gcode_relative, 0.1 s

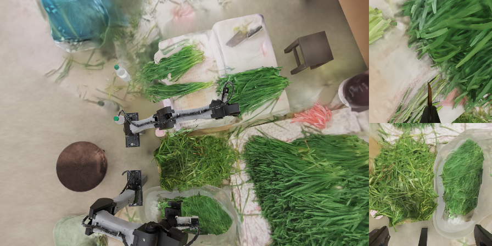R 278 -225 580, 45 -1 -89, -1 -100 0, 93. L 534 285 363, 22 38 -90, 92 -40 6, 3. Camera 305 109 1439, 2 7 -100, 100 -7 1

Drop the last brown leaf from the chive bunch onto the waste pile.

T1 G91 G1 X0.0 Y0.0 Z0.0 A0.0 B0.0 C0.0 S93.2
T2 G91 G1 X-2.1 Y0.2 Z-1.8 A-0.1 B0.7 C0.0 S0.0
